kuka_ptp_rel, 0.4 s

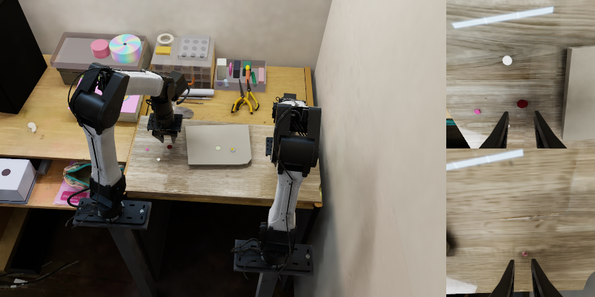R joints -4 103 61 -49 0 -4, 297 -192 29, 0 0 -100, 20 -98 0, 23. L joints -25 101 60 -50 0 -25, 285 172 35, 0 0 -100, 22 -98 0, 33. Camera -445 -221 1056, 58 17 -80, 28 -96 0

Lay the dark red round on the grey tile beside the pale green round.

R: GRIP(24.0)
L: PTP_REL {A1 -0.20, A2 0.53, A3 -0.64, A4 1.27, A5 -0.01, A6 -0.21}
L: GRIP(32.0)
